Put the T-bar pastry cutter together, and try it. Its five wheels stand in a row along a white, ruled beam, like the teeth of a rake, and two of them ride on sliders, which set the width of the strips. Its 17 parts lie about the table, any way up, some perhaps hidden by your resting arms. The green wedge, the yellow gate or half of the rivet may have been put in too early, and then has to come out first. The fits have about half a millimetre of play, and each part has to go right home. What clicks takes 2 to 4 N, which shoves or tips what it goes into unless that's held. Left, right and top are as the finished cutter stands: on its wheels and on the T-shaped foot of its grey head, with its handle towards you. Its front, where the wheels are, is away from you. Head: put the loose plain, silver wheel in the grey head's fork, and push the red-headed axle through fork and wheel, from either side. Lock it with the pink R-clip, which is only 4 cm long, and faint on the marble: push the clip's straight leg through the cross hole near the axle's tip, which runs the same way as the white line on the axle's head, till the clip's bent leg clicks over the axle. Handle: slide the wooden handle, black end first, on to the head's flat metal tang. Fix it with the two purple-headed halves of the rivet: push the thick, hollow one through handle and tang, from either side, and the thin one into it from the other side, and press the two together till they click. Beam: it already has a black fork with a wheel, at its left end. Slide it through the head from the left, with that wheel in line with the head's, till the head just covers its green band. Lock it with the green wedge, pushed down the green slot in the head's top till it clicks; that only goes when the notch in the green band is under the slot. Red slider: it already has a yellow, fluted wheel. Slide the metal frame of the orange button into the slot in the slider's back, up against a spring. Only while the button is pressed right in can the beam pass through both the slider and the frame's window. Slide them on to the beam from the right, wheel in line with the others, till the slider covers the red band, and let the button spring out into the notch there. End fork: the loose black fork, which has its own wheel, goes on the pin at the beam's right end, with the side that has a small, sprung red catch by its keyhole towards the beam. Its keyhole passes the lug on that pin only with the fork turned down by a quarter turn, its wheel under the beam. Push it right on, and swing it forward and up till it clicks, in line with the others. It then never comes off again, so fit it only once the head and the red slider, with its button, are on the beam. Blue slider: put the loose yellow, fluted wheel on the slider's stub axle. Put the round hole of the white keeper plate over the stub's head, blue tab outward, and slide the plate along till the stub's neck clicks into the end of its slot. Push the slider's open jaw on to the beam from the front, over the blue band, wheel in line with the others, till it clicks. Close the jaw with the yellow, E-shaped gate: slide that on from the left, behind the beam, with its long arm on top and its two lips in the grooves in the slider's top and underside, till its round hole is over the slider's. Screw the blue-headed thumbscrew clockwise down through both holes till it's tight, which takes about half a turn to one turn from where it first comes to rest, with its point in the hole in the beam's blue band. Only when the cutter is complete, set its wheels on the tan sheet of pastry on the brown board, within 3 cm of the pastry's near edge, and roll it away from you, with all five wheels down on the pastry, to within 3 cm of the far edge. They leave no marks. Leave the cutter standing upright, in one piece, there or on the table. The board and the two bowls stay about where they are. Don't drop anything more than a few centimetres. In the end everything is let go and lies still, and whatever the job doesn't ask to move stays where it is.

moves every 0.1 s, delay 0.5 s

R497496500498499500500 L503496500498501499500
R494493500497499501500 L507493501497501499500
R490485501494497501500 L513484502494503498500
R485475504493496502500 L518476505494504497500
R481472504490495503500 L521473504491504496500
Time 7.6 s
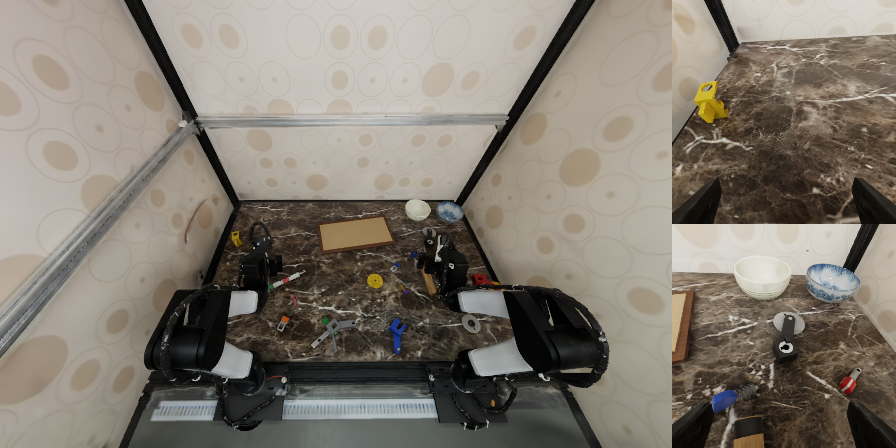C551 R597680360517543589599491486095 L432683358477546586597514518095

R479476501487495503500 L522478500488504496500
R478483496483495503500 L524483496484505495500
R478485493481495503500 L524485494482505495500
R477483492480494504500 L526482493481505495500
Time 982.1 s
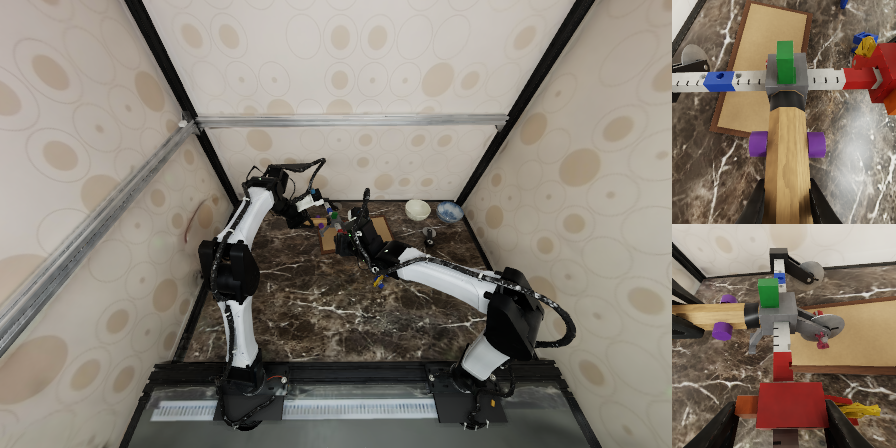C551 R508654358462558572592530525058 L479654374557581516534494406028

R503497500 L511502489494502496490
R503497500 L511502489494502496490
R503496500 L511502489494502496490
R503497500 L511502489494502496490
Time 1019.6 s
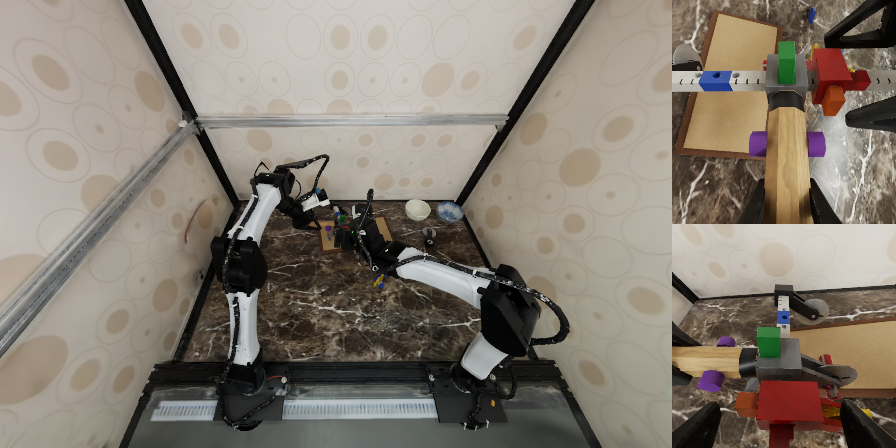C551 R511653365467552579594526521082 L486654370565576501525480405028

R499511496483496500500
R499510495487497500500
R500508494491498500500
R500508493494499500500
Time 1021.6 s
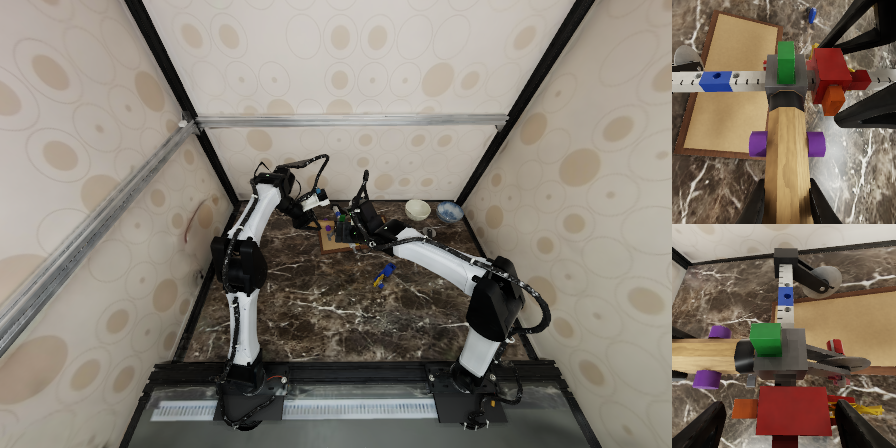C551 R510655366463570561593531520077 L486654370565576501525480405028

R500500500500500500495
R500500500500500500495
R500500500500500500495
R500500500500500500495
R500500500500500500495
R500500500500500500495
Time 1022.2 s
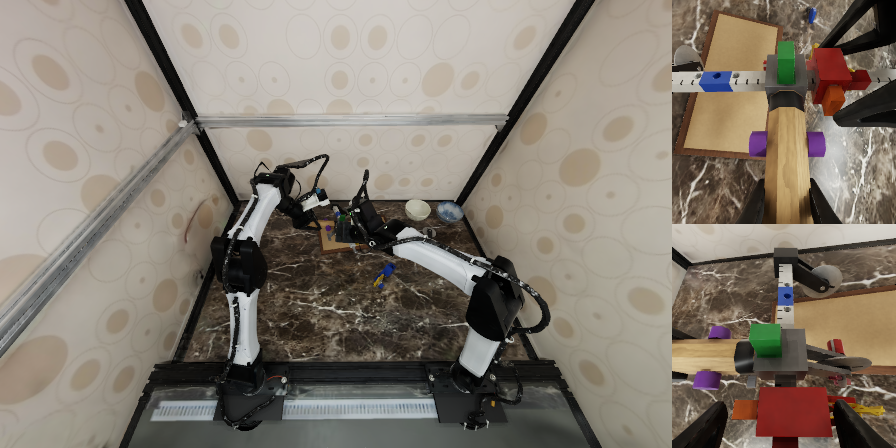C551 R510655366463570561593532520073 L486654370565576501525480405028

R500500500500500500495
R499500499500500500495
R499499499500500500495
R500500500500500500495
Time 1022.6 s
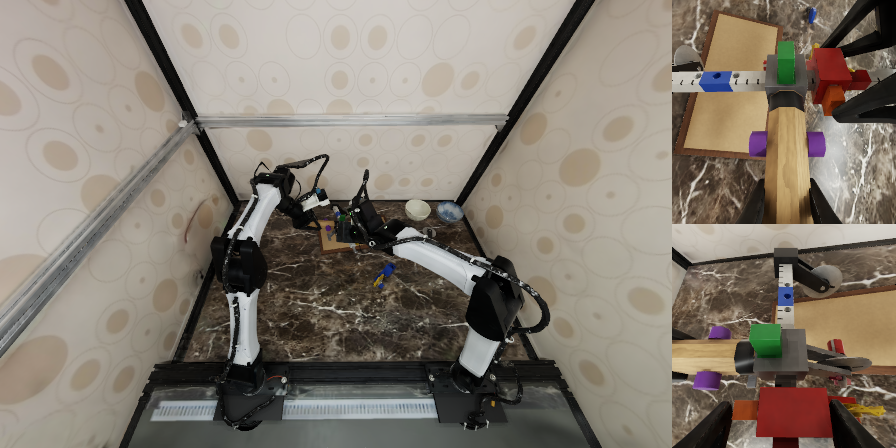C551 R510655366463570561593532520066 L486654370565576501525480405028

R500500499500500500495
R500500500500500500495
R500500500500500500495
R500500500500500500509
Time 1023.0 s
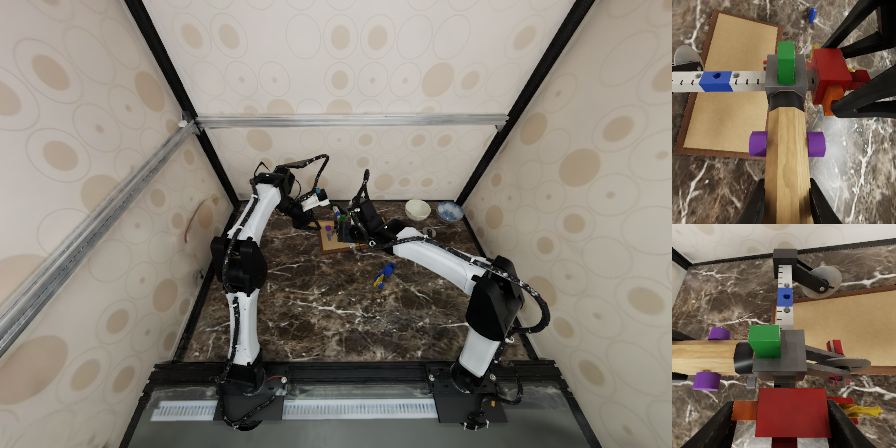C551 R510655366463570561593532520059 L486654370565576501526480405028

hold
hold
hold
R501500496
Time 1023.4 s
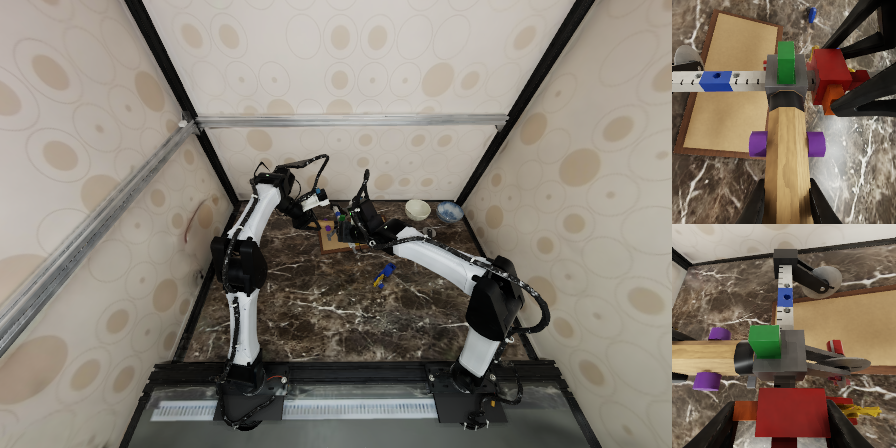C551 R510655366463570561593532519058 L486654370565576501526480405028

R502499493
R503499490
R503498488
R505498488
R506497486
R507497483499500499500
R506497484
R506496485
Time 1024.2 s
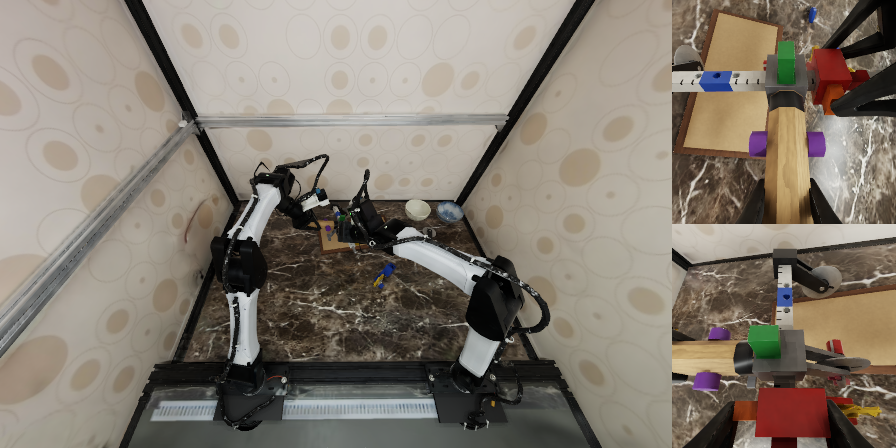C551 R510655366463570561593533519058 L486654370565576501526480405028

R506496484 L500499502
R506496484 L500499502
R506496485 L500499502
R506496487 L499499503
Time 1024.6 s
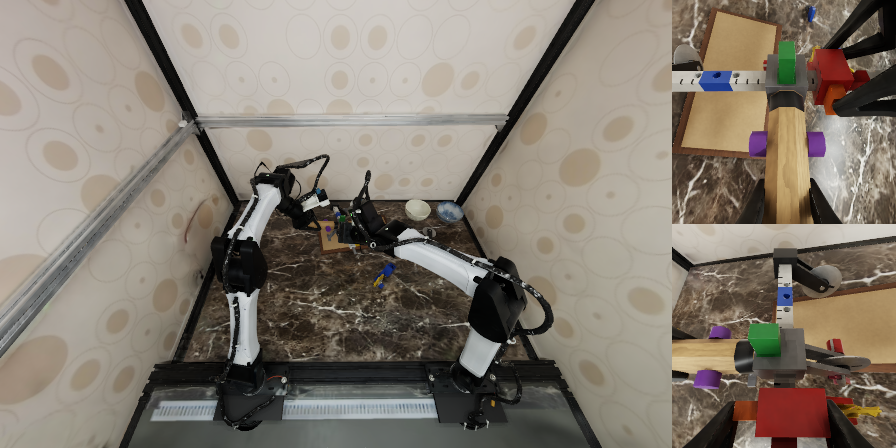C551 R510655365462570561592533519058 L486654370564576501525479406028

R506496487 L499499503
R505497489 L499499503
R504498491 L498500504
R504498491 L498500504
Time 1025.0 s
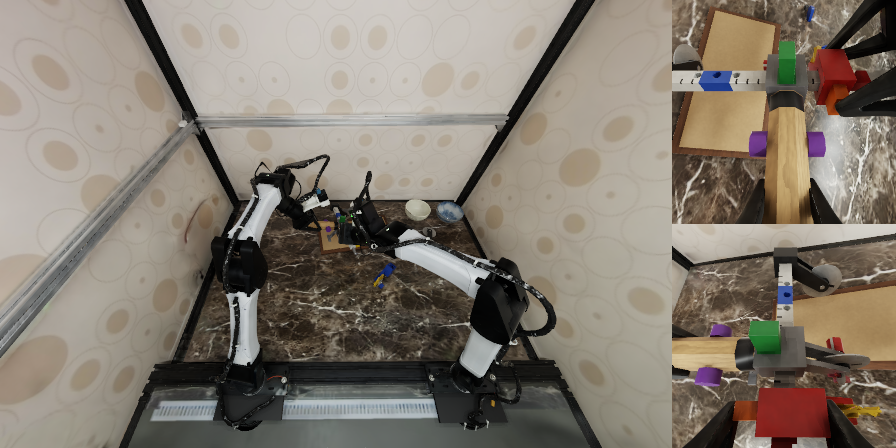C551 R511655364462570561592534519058 L486654370564576500525479406028

R504498491 L498500504
R504498491 L498500504
R504498491 L498500504
R504498491 L498500504
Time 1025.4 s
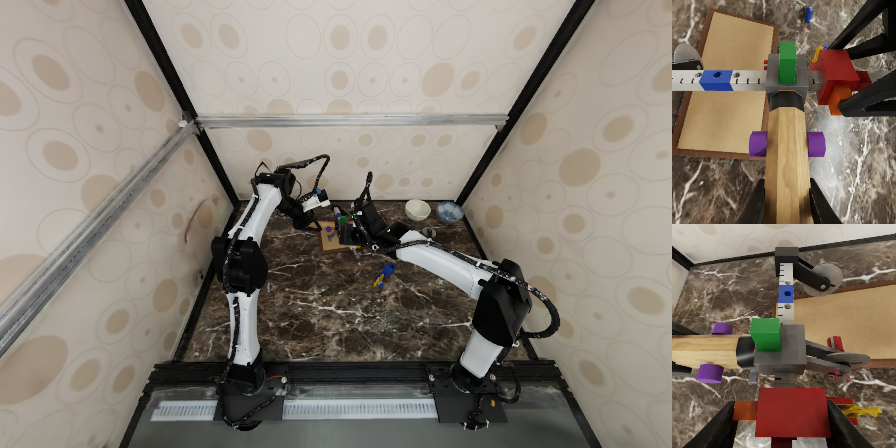C551 R511654363462570561592533519058 L487654369565576500525478406028

R502499493 L497500505
R501500494 L495501505502498502490
R500501495 L494501506502498502490
R500501495 L494501506503498502490
R500501495 L494501506502498502490
R500501495 L494501506502498502490
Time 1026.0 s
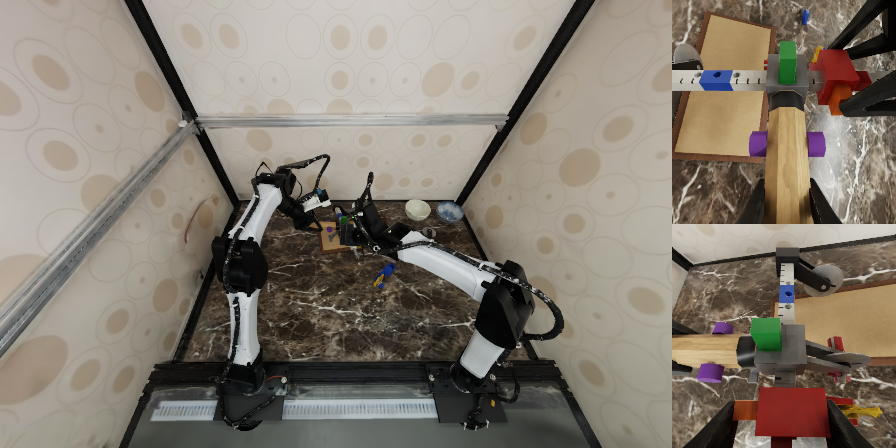C551 R512653362464570562593532518059 L488653369566575499523478405028

R500501496 L494501506503498502490
R500501496 L494501507503498502490
R499502497 L494501507503498502490
R499501498 L494501508503498503490
R499501498 L493501508503498503490
R499501498 L493501508503498503490
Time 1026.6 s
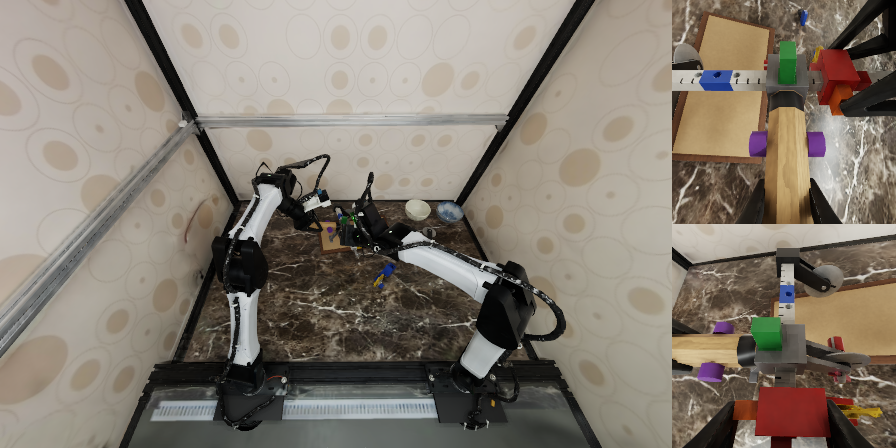C551 R512653362464570562593532518059 L488653368566575498523477405028

R499501498 L493501508503498503490
R499501498 L493501508504498503490
R499501498 L493501508504498503490
L494501508503498502490
L494501508503498502490
R499501502 L495500505502498502490
R499503505
R499503507
R500502507 L501499498
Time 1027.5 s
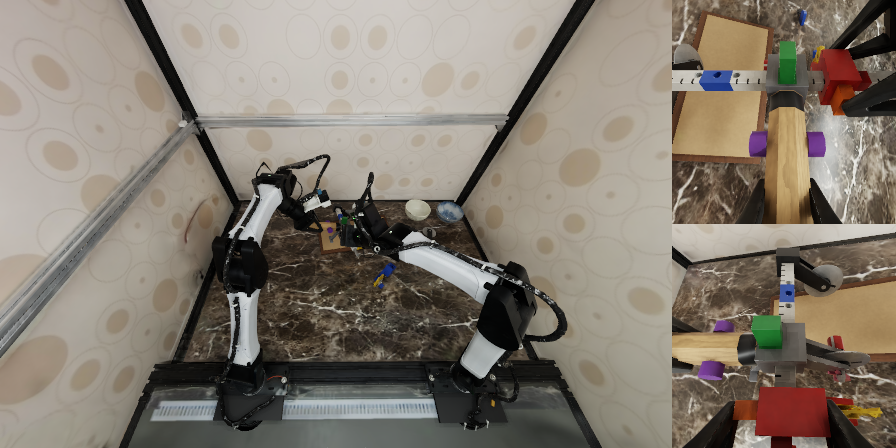C551 R512653361464571561593532518059 L488654369565576499524478405028

R499502507 L501499497
R499502507 L501499497
R499502507 L501499497
R500502507 L501499497
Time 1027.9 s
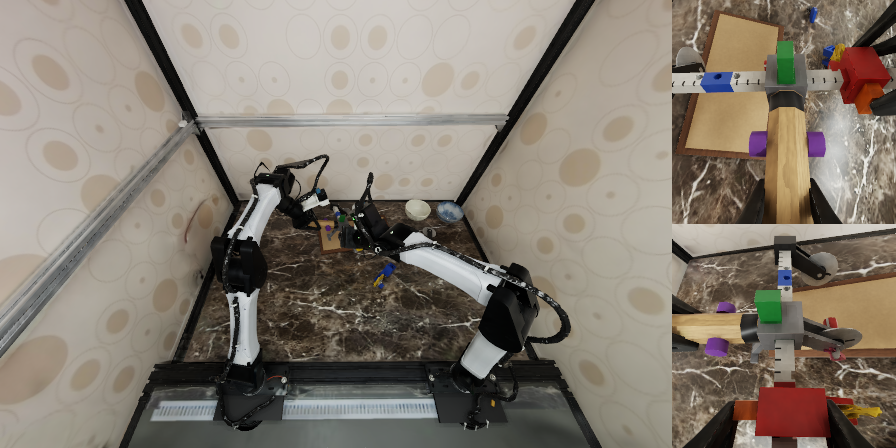C551 R512653359463571560593532519059 L486654371565576502525481405028

R499502507 L501499497
R499502507 L501499497
R499502507 L501499497
R499502507 L501499497
R499502507 L501499497
R499502507 L501499497
R499502507 L501499497
R498502507 L501499497
R498502507 L501498497
R498502507 L501498497
R498501507 L501498497
R498501508 L501498497
R498501508 L502498497
R498500508 L502498497
R498500508 L502497497
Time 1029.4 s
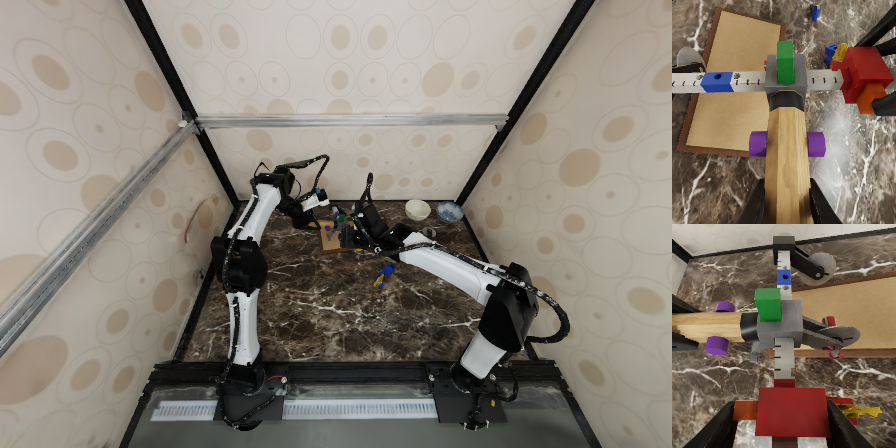C551 R512653359463571560593532519059 L486654371564577502527481406028

R498500508 L502497497
R498499507 L502497497
R499499507 L503497497
R499499507 L503497497
R499499507 L503497497
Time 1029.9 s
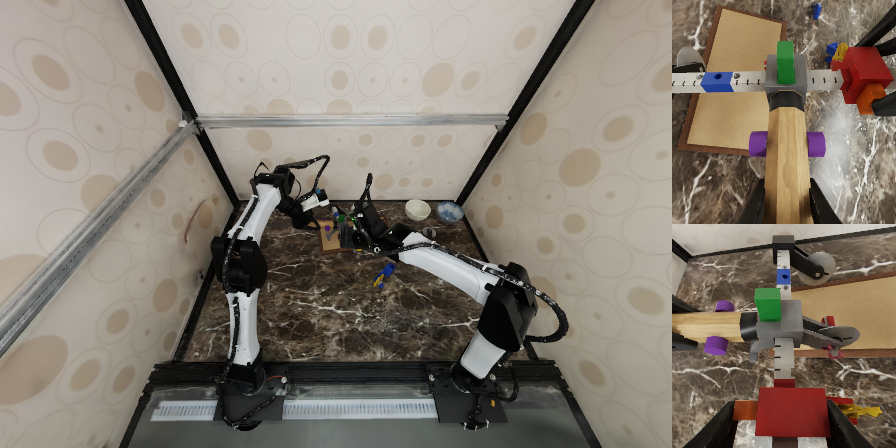C551 R512654360463571559593532519059 L485655371563578503527481406028

R499499507 L502497497
R499499507 L502497497
R499498507 L503497497
R499498506 L503497496499501497490
R500497505 L504496495499502497490
R500497504 L504496494499502497490
R500496504 L504496494498502497490
R500496504 L504496494498502497490
R500496504 L504496494498502497490
R500496504 L504496494498502497490
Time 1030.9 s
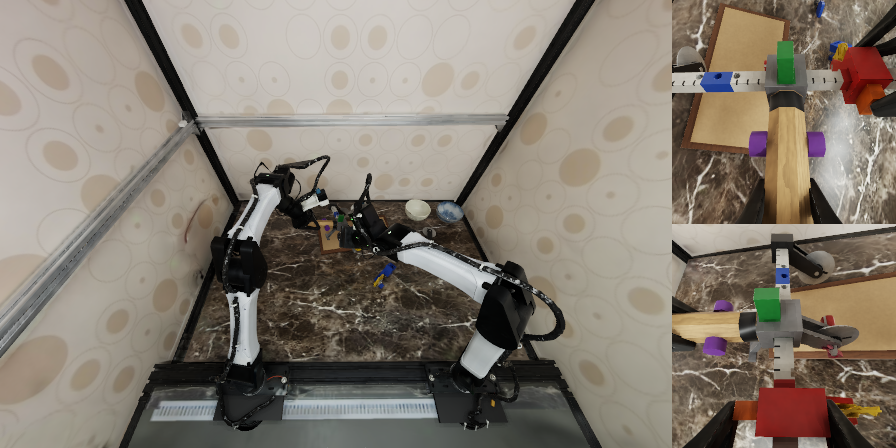C551 R511655360463571560593532519059 L485655372562578504528482406028

R500496504 L504496494498502497490
R500497504 L504496494499502497490
R500496503 L504496495499502497490
R500496502 L504496496499501497490
R500497502 L504496496499501497490
R500497501 L503496496
R500497501 L503496497
R500497501 L503496497
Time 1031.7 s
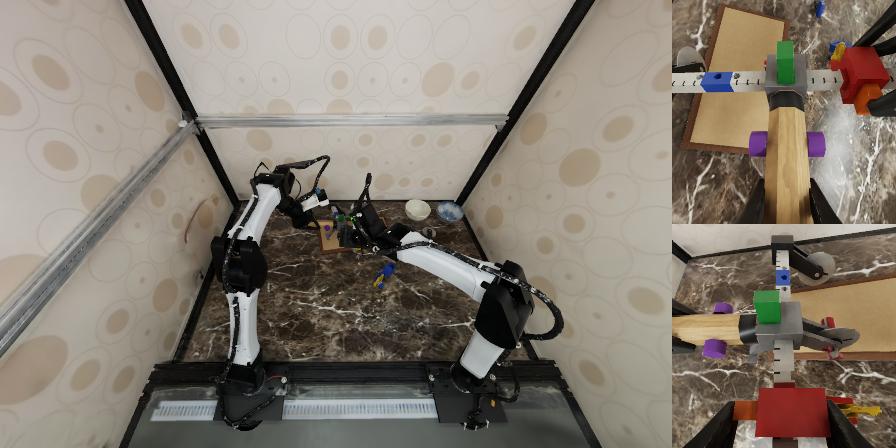C551 R511655361463571560593532519059 L485655372562578503527482405028

R500497501 L503497497
R500497501 L503496497
R500497501 L503496497
R500497501 L503496497
R500498501 L503496497
R501498501 L503497498
R500498500 L503497498
L502497498
L502497498
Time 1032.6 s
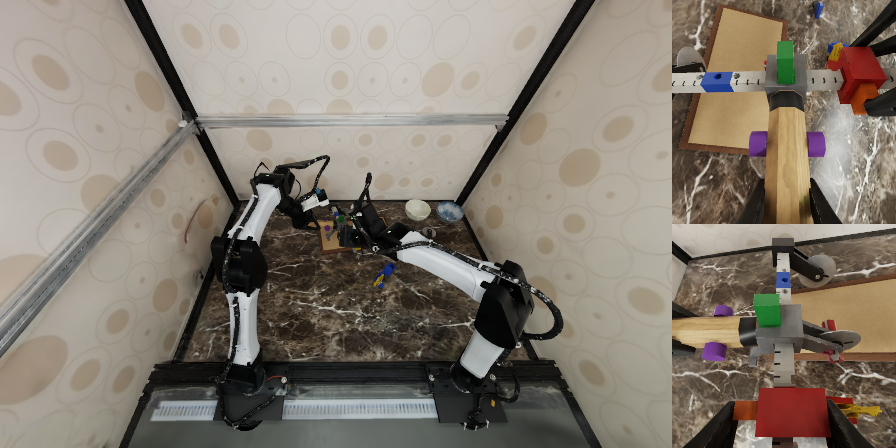C551 R511654361463571560593532519059 L485655371563578503527481406028

R500498500 L502497498
L502497498
L502497498
L502497498
L502497498
L502497498
L502498499
L501498499
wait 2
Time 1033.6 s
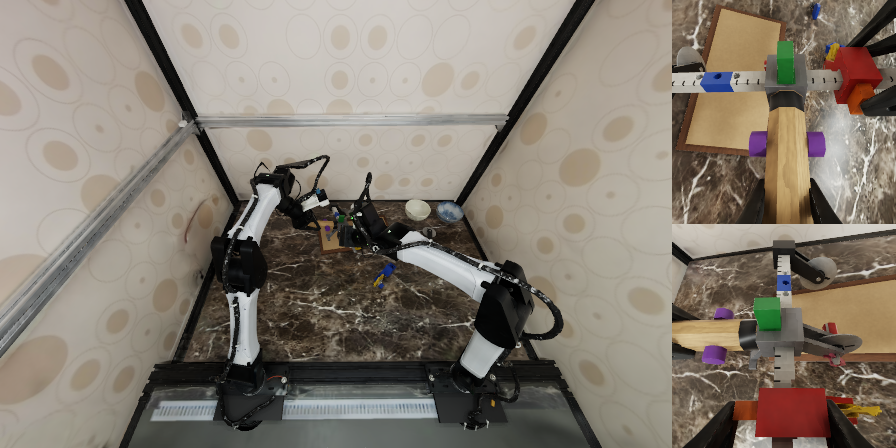C551 R511654361463571560593532519059 L486655371564577502527481406028

hold
L499500501501500501490
L498502503501499502490
L498502504
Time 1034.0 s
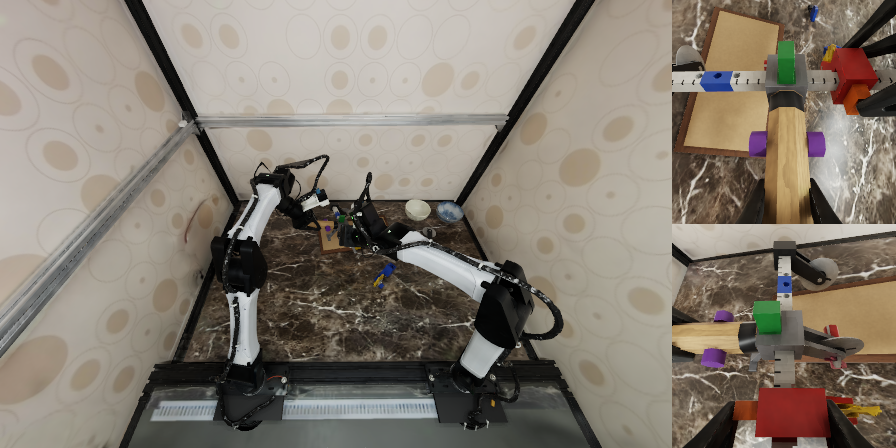C551 R511654362463570561593532519059 L486654371564577502526480406028

L498502505
L498502505
L498502505
L498502505
L498502505
L498502504
L498503503
R501502499 L498504503
R501501498 L498505503
R501501498 L498504503
R501501498 L498504503
R501501498 L499505503
R501502498 L499505503
